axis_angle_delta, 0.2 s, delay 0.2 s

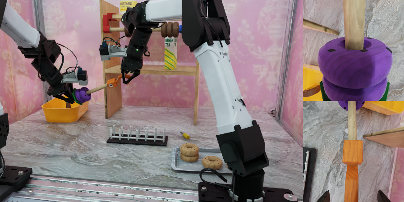R 381 49 215, 36 42 -84, 88 16 46, 58. L 384 265 120, 47 -33 -82, -88 -18 -43, 20. Camera -508 -185 358, 96 15 -25, 16 -99 0

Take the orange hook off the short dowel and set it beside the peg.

right position: 0.0 -0.1 -0.4; rotation: 0.50 0.62 -0.60 0.7; gripper: 5.8
left position: 0.0 0.0 0.0; rotation: 0.26 -0.34 -0.91 0.1; gripper: 0.8
